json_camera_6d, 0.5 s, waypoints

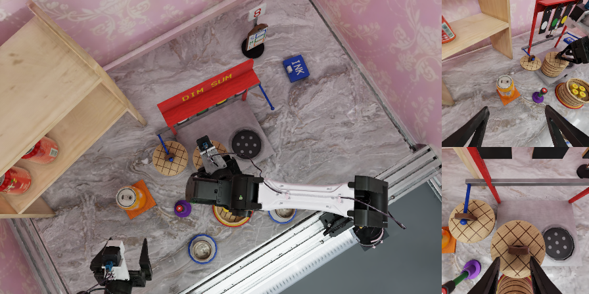R -23 42 996, -27 -38 88, 89 -45 8, 42. L -218 228 878, 2 -76 65, 100 2 -1, 79. Camera 1144, 0 -18 -98
{"right": {"position": [-0.023, 0.042, 0.996], "rotation": [-0.364, -0.810, -0.459, 0.891, -0.446, 0.081], "gripper": 0.042}, "left": {"position": [-0.218, 0.228, 0.878], "rotation": [0.004, -0.651, -0.759, 1.000, 0.018, -0.011], "gripper": 0.079}}

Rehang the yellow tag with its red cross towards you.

{"right": {"position": [0.002, 0.032, 0.945], "rotation": [-0.138, -0.461, -0.877, 0.892, -0.443, 0.093], "gripper": 0.047}, "left": {"position": [-0.218, 0.228, 0.878], "rotation": [0.005, -0.650, -0.760, 1.000, 0.018, -0.009], "gripper": 0.080}}
